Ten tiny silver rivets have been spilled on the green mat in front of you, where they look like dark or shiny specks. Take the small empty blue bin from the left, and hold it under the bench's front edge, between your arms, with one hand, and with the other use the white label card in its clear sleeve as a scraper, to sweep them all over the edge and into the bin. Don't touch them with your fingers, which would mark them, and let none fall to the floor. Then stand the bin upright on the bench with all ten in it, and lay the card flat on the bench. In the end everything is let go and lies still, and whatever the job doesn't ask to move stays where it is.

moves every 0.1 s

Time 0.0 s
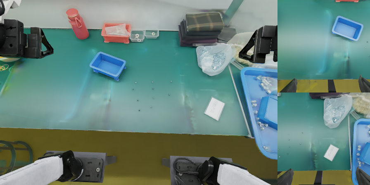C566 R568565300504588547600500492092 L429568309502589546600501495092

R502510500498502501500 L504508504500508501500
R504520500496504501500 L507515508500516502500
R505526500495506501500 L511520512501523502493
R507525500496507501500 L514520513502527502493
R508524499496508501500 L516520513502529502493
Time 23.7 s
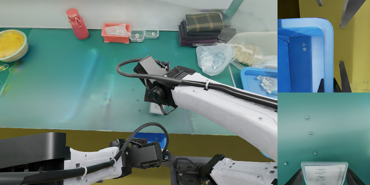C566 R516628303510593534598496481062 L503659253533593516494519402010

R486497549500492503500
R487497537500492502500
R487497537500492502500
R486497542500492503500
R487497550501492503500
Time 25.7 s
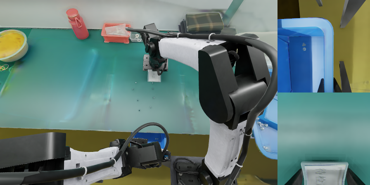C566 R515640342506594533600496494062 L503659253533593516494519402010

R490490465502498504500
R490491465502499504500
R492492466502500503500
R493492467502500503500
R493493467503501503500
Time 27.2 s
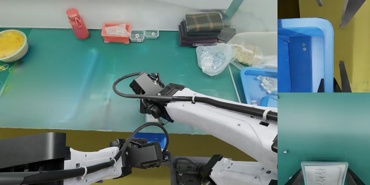C566 R510638294503594535600498498062 L503659253533593516494519402010

R498498469501503501500
R498498473501503501500
R498498477501503501500
R499498476501503501500
R499488485501503502500
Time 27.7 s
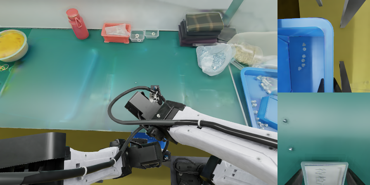C566 R510637282504594534600497498062 L503659253533593516494519402010

R499479494501503502500
R497471501502503502500
R490465506503501504500
R485470509504500505500
R486479509504500505500
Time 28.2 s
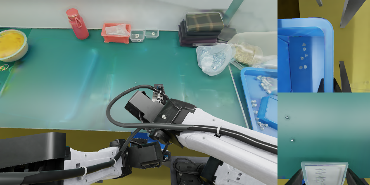C566 R512630280505594534600496496062 L503659253533593516494519402010

R490488506503500503500
R491490505502500503500
R490490505502500503500
R490490505502500503500
R492492504502500503500
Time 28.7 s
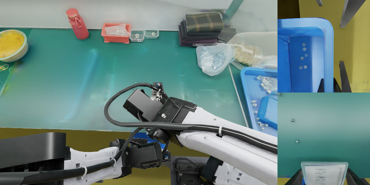C566 R510628281504594535600497496062 L503659253533593516494519402010

R496496502
R498498501
R498498501
R498498501
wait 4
R495500515 L498500500
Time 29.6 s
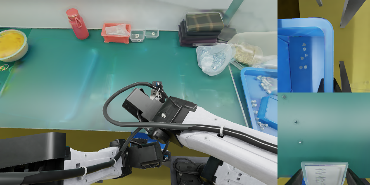C566 R509627282503593536600499496062 L503659253533593516494519402010

R491500529 L497500500
R488503540 L495500500
R494508527498498497500 L496500500
R494509526497497497500 L497499500
R491508531496497498500 L496499501
